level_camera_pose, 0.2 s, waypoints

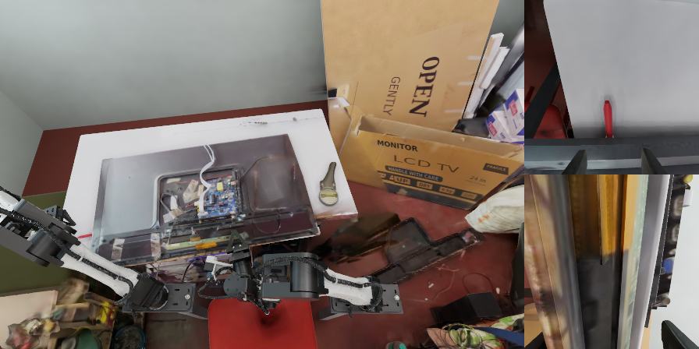R -104 962 287, -25 10 96, -2 -99 10, 75. L -634 926 305, 27 96 6, -21 0 98, 40. Camera 985, -2 88 48, 100 2 0
R474740322475510596498401510075 L341732326527596506479500598040

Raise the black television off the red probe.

R474741322476511596497401511033 L342732326527596506479500598040
